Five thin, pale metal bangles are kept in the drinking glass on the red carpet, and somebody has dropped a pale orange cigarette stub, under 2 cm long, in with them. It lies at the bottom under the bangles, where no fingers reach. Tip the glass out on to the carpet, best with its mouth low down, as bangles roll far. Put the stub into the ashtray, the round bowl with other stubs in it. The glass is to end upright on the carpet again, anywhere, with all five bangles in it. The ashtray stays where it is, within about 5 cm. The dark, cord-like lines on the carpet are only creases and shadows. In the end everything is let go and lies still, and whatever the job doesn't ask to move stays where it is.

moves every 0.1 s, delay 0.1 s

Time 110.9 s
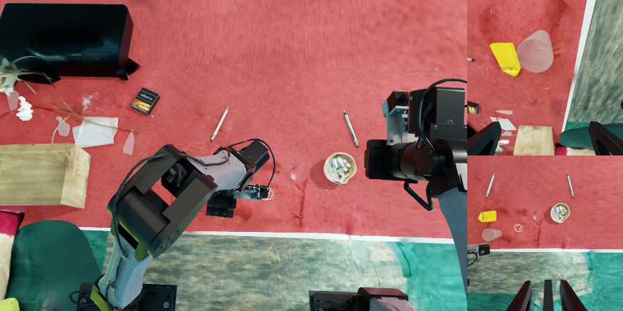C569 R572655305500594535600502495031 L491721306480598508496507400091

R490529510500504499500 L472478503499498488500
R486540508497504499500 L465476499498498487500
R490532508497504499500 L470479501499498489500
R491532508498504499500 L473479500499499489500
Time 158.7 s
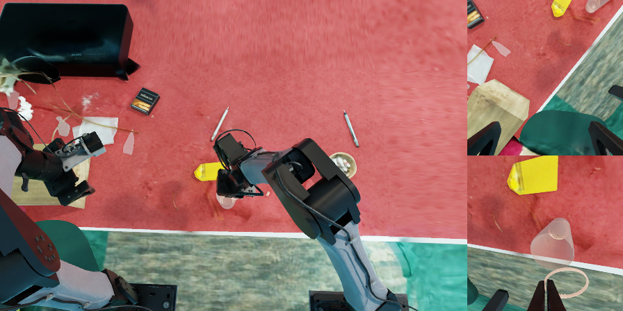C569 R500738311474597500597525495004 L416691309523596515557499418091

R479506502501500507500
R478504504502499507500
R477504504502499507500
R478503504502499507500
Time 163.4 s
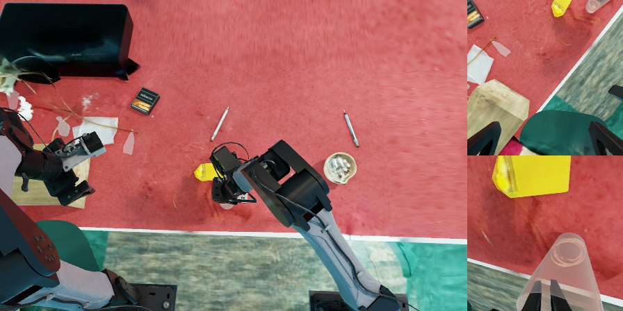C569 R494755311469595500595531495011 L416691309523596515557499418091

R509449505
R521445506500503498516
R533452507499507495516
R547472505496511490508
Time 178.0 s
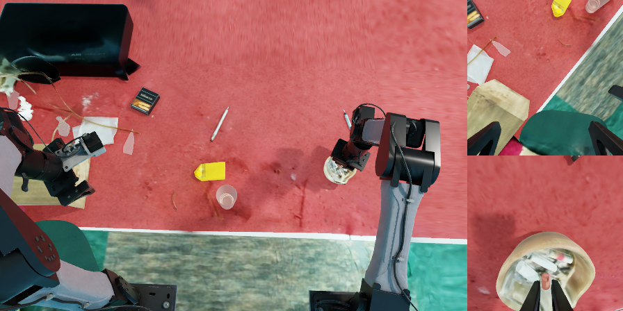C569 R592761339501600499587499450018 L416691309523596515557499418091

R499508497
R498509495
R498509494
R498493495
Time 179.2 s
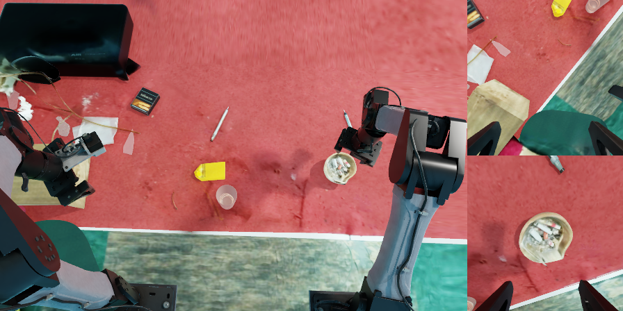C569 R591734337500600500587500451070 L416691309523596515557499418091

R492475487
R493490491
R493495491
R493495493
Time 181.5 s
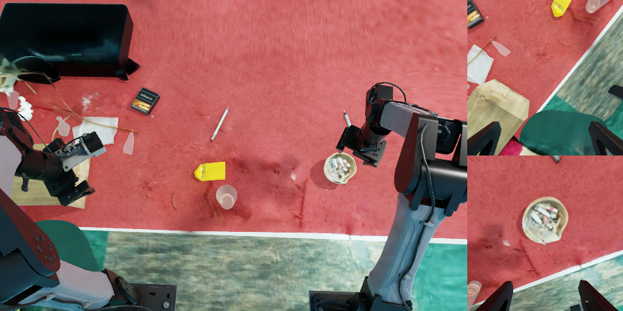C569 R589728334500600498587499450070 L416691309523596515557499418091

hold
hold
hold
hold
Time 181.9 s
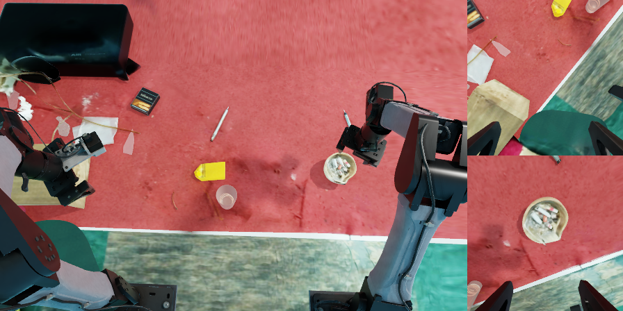C569 R589728334500600498587499450070 L416691309523596515557499418091

hold
hold
hold
hold
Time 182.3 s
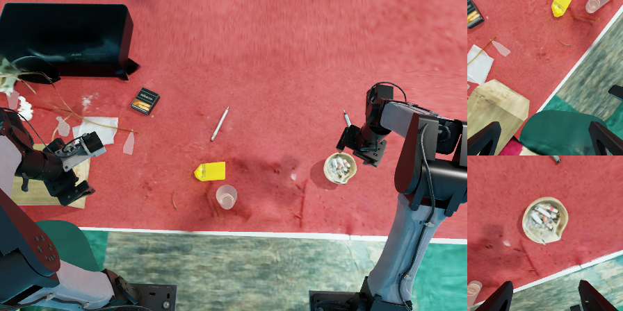C569 R589728334500600498587499450070 L416691309523596515557499418091

hold
hold
hold
hold
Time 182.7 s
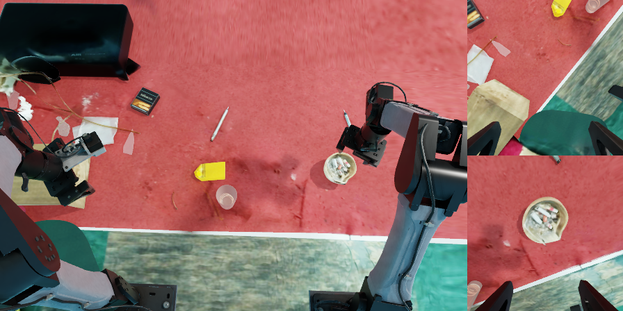C569 R589728334500600498587499450070 L416691309523596515557499418091

done
